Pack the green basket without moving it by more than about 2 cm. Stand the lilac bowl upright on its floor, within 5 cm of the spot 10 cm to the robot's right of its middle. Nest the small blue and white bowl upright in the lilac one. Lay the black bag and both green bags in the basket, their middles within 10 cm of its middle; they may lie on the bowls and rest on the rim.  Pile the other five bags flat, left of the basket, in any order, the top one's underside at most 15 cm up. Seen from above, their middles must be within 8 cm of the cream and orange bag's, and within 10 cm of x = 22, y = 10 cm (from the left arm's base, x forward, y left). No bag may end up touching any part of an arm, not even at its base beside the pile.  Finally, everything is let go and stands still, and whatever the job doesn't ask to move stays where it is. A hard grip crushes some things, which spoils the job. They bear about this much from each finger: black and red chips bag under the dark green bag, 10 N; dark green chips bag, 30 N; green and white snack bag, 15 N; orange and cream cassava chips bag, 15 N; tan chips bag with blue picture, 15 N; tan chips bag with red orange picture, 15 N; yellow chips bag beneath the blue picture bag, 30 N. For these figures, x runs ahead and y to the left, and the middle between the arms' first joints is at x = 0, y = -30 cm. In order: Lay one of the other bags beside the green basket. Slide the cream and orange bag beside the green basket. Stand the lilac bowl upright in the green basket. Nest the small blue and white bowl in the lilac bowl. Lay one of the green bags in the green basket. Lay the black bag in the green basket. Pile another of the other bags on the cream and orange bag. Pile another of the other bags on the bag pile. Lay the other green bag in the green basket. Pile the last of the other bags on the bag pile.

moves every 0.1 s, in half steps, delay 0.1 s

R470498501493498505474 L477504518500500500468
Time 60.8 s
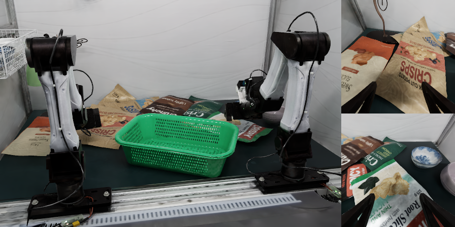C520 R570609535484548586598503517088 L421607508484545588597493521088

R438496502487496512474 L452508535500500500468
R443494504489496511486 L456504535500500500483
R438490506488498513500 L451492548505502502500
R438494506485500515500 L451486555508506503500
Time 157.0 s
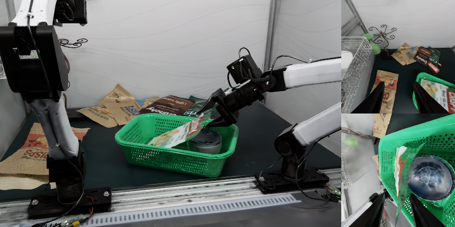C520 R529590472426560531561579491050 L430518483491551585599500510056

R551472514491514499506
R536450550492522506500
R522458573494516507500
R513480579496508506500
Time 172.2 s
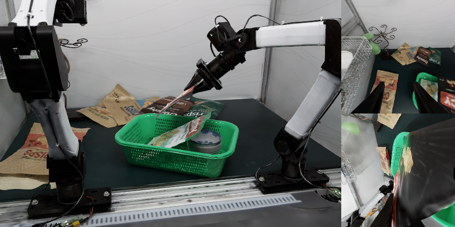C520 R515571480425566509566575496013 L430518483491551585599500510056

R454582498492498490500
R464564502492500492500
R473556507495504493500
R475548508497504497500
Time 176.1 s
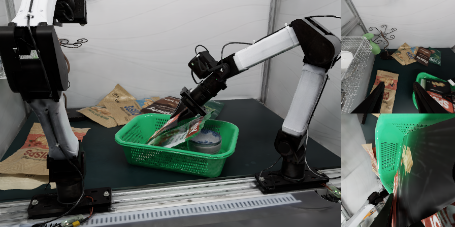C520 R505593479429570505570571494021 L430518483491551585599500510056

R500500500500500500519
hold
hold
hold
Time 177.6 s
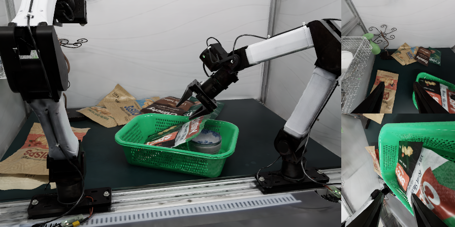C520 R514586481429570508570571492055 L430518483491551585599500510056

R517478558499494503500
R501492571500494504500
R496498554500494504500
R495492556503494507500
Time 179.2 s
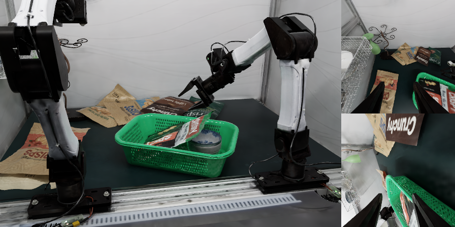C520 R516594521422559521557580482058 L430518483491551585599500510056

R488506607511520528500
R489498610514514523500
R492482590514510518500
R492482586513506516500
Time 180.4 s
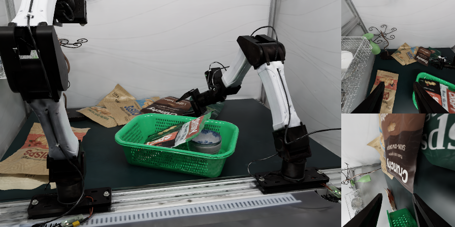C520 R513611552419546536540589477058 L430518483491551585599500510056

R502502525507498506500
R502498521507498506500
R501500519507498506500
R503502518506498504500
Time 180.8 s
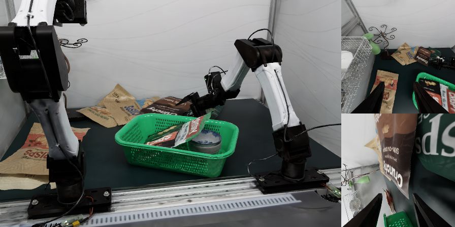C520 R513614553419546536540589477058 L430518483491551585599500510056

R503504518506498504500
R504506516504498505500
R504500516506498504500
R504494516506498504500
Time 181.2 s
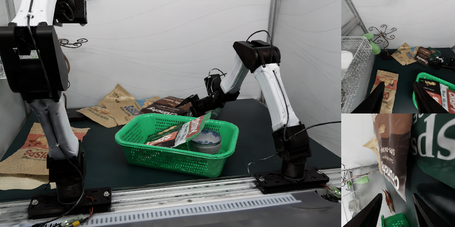C520 R513617553418545536540589477058 L430518483491551585599500510056

R504490516506500504500
R504490516504500505500
R505492513
R505494513
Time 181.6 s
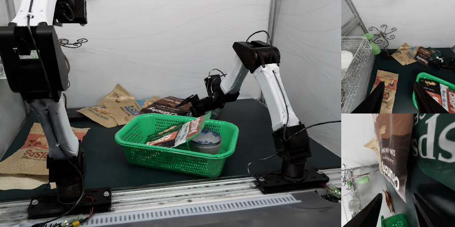C520 R513617554418544537539590478058 L430518483491551585599500510056

R505494511
R505494511
R505494511
R505494511
R505494511
R505494511
R504494509
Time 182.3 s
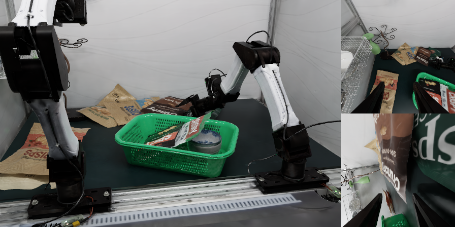C520 R513616554418544537538590478058 L430518483491551585599500510056

R500496506
R499496503
hold
R499496503
hold
R499496503
hold
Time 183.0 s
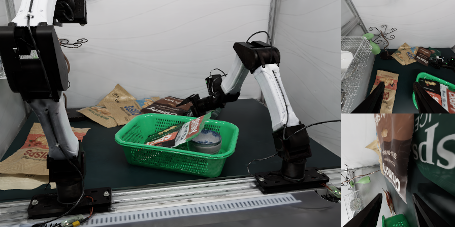C520 R513616555418543537538590479058 L430518483491551585599500510056

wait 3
R500508500
R500512500
R500514500
R500514500
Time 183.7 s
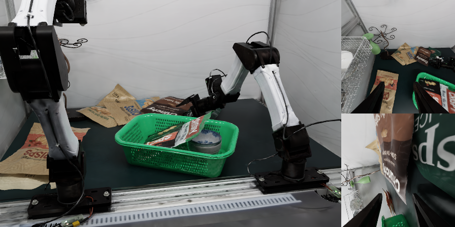C520 R513617555418543537538590479058 L430518483491551585599500510056

R500514500
R500512500
R499514498
R499516498
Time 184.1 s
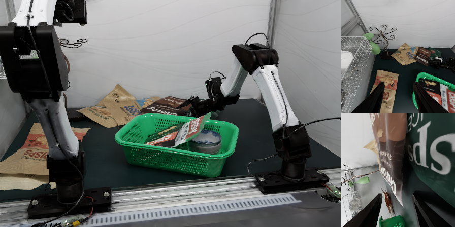C520 R513619555418543537538590479058 L430518483491551585599500510056

R501514497
R501516497
R500522496
R502522495
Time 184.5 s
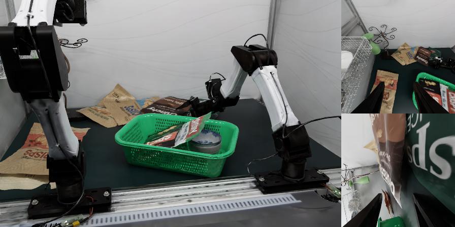C520 R513620556417541537537591481058 L430518483491551585599500510056

R504528494
R503536492494500496500
R505536491494500496500
R500500500500500500500
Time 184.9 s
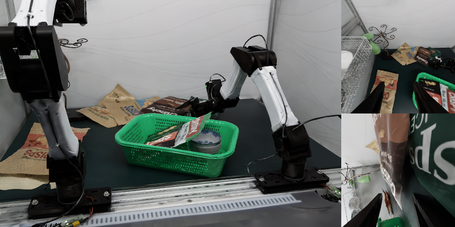C520 R512620556416539538535592483058 L430518483491551585599500510056

R500500500
hold
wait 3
R494512502
R489522505
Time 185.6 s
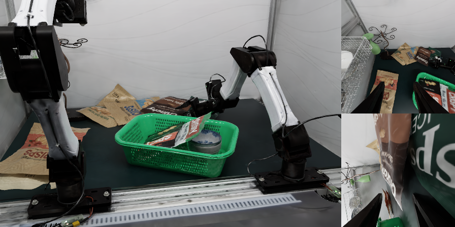C520 R512620557416539537535592484058 L430518483491551585599500510056

R480524508
R473526507
R469526504
R463526500
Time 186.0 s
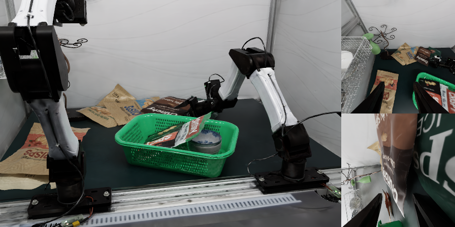C520 R510620560415537538534593485058 L430518483491551585599500510056

R460524502
R456522503494500496500
R454518504494502496500
R454516504494502496500
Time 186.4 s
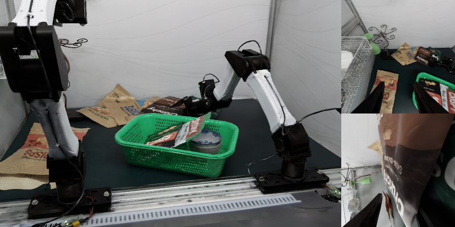C520 R505620562415536539534593486058 L430518483491551585599500510056

R465516499492502497500
R480516498494502496500
R491518495494502496500
R495508493500500500495
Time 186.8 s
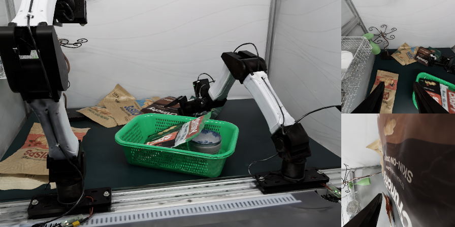C520 R500620563415537538534593486058 L430518483491551585599500510056

R495500493505498502495
R495486493513496505494
R495472493522494511494
R494472490522494511494
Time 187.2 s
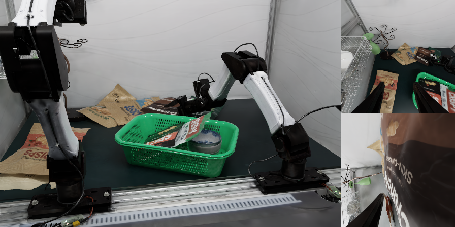C520 R500619564415535539533594488051 L430518483491551585599500510056

R491470489522492511494
R491476489518494508494
R494482490513494505494
R495490489510496502494
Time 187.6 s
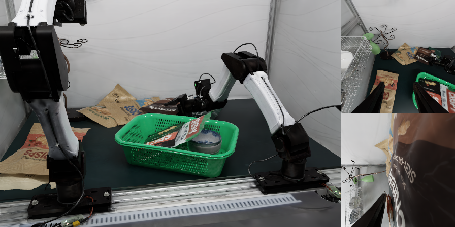C520 R499615564413529540529595495043 L430518483491551585599500510056

R495494489507496501494
R495496489506496500495
R495496489504496500500
R495496489504496500500
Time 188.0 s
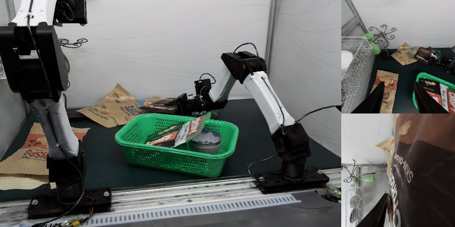C520 R499615564413528540529596496036 L430518483491551585599500510056

R495496489504496500500
R495496489504496500494
R495496489504496500494
R495496489504498500489
R497496493504498500489
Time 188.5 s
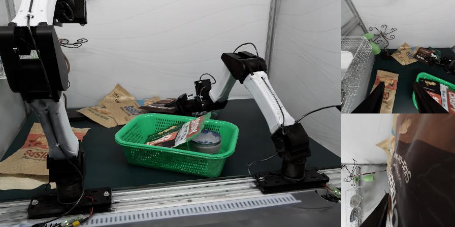C520 R499615563413528540529596496028 L430518483491551585599500510056

R499492498504500500489
R500488500504500500489
R498488501504500500489
R498488501504500500490
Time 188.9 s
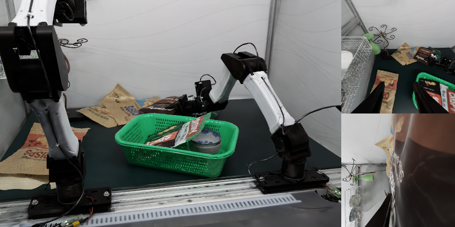C520 R499616563413528540529596497021 L430518483491551585599500510056

R498488501504500500494
R498488501504500500494
R499488503504500500494
R500488500504500500504
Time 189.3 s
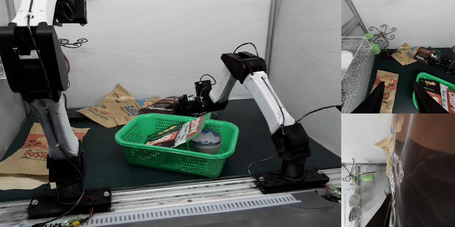C520 R499616563413528540529596497020 L430518483491551585599500510056

R500488500
R498488501
R499486503
R499486503
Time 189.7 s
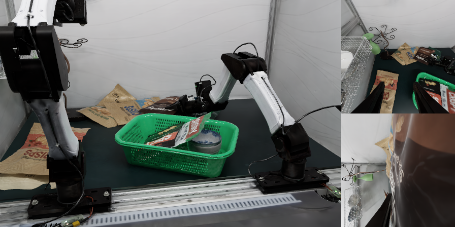C520 R499616562413528539530595497020 L430518483491551585599500510056

R499486503
R499486503
R499486503
R484476483
R471466462
R458444446
R448424442
R445398451
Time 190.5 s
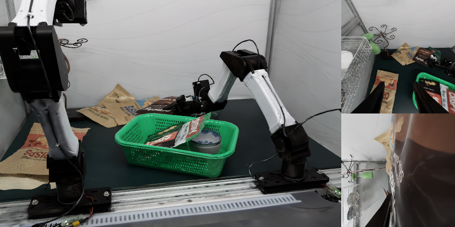C520 R495614556412529538531595498020 L430518483491551585599500510056

R450386462501502502500
R440394460496500500500
R426406451491498495500
R408416445489496494500
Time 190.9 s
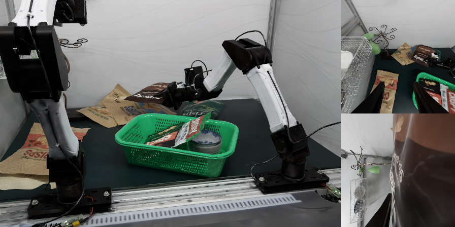C520 R485596548410525536529596504020 L430518483491551585599500510056

R401418439488494492500
R418432443488498492500
R436444451488502492500
R449456454488504492500
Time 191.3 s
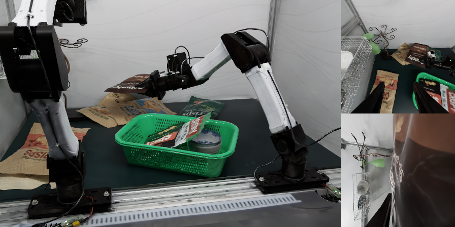C520 R469583537408527529530595505020 L430518483491551585599500510056

R466468471491504493500
R464468465491504495500
R460464456494504496500
R449456445495504498500
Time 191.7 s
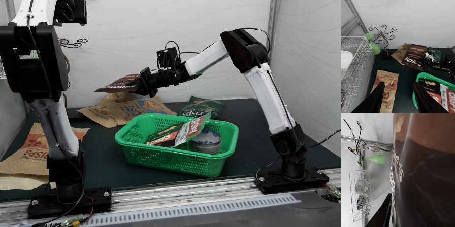C520 R462581530409532527534594503020 L430518483491551585599500510056

R457454453
R460458451
R465464452496506502500
R459466443496508502500
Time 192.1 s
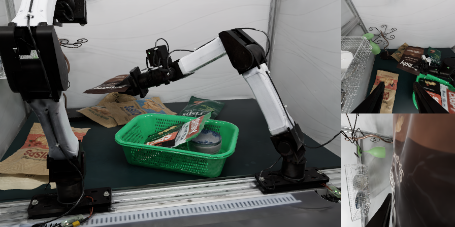C520 R454578520409533525535594503020 L430518483491551585599500510056

R466468454499506503500
R463468448499506503500
R464466450499508503500
R461466442500508504500
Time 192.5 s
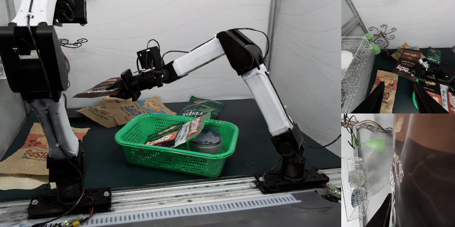C520 R447579510409535524536593503020 L430518483491551585599500510056

R467466451498508505500
R464468450498508505500
R463470452498508505500
R456472447500508504500
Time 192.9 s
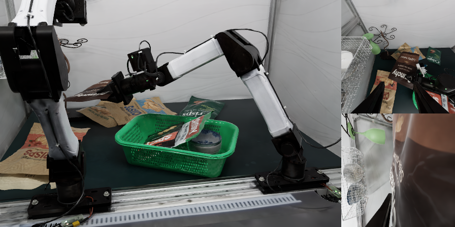C520 R441578499409535523536593504020 L430518483491551585599500510056

R463480452499506503500
R460498451496504500500
R459516454494504496500
R451530449493504494500
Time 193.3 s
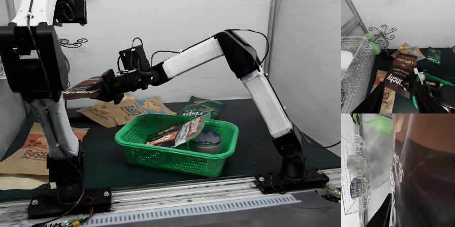C520 R435573489408531523533594506020 L430518483491551585599500510056

R458540457494502492500
R457554453493500488500
R456560456492498486500
R447558450492496486500
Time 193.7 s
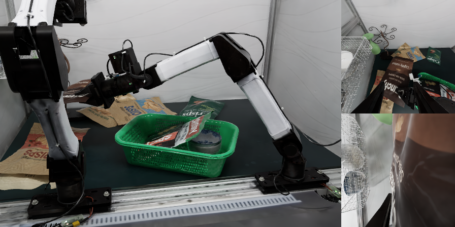C520 R428574480407532519534594507020 L430518483491551585599500510056

R456554457493496488500
R458562455492494486500
R457568453492492486500
R448572448491488484500
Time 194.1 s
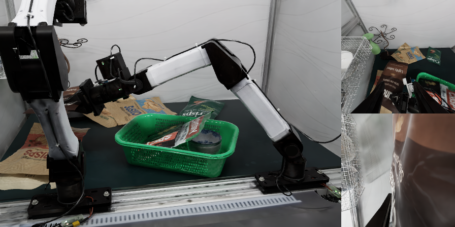C520 R421578472407534514536593508020 L430518483491551585599500510056

R459568452491490484500
R460574450491488484500
R460578450491488484500
R455580449492486486500
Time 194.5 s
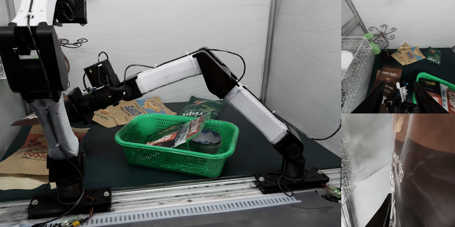C520 R414584465408537508538592509020 L430518483491551585599500510056

R469574461494490485500
R478578468494492485500
R485574478495496487500
R482568483496496491500
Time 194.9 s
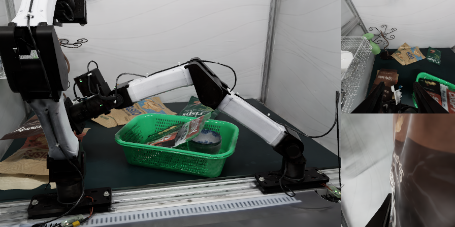C520 R409591459408540502540591509020 L430518483491551585599500510056

R486564486496498491500
R488562487496498491500
R491554489497498493500
R492550490497500493500
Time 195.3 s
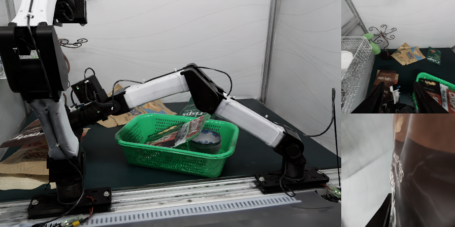C520 R407596459409542501542591509020 L430518483491551585599500510056

R492550490498500494500
R490548491
R490548491
R488544492
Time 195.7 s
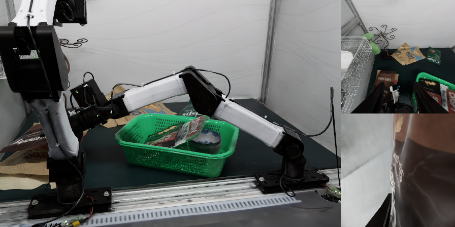C520 R407599458410543501543590509020 L430518483491551585599500510056

R491536493
R492528492
R492526492
R492526492
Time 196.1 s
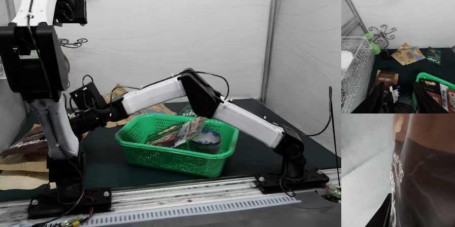C520 R406602458410543501543590509020 L430518483491551585599500510056

R493524494
R493526494
R495526493
R493526494
R493526494
R495526493
R495528493
R495528493
R495528493
R495528493
R495528493
R495528493
R495526493
R498518494
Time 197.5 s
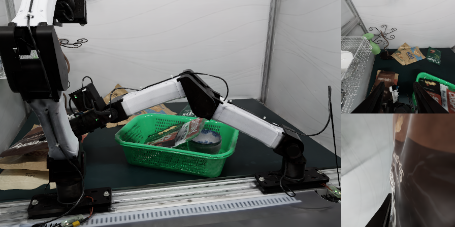C520 R406603458410543500543590509020 L430518483491551585599500510056

R498508496
hold
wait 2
R500504500
R500504500
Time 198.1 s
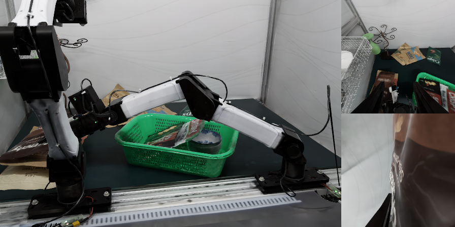C520 R405604457410543500543590509020 L430518483491551585599500510056

R501506502
R501506502
R501506502499500498529
R503504501498500496529
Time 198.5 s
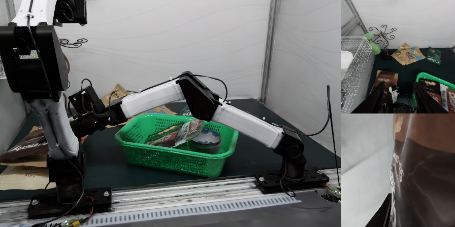C520 R405604457410543500543590509026 L430518483491551585599500510056

R503504501498500496517
R503506501
R503510501
R504512500
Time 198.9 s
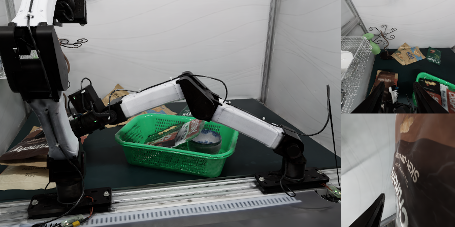C520 R405603457410543500542590509048 L430518483491551585599500510056

R504512500
R505514502
R505514502
R505514502
R505514502
R505514502
R505512502
R503510503
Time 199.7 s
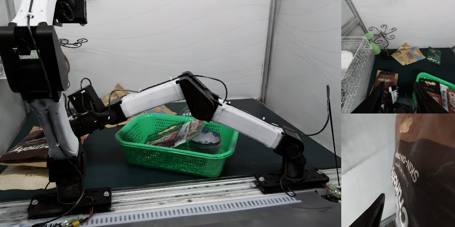C520 R405604457410543500543590509048 L430518483491551585599500510056

R503508503
R503506501
R501504502
R501504502
R501504502
hold
